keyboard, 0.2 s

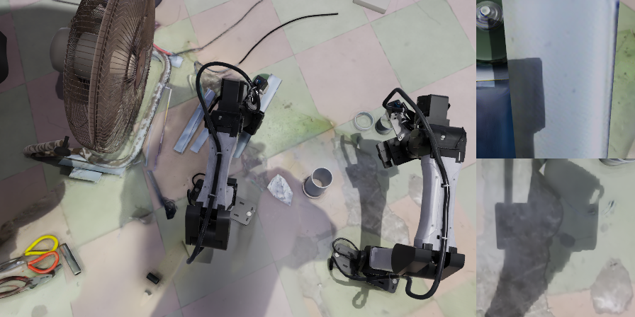R 407 1002 324, 4 97 24, 94 -13 33, 91. L 45 1087 458, 43 80 42, 80 -13 -58, 37. Camera 1258, 0 96 29, 100 0 0

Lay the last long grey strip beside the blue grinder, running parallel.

L> d32 f43 s2 k8 e3 j4 x7
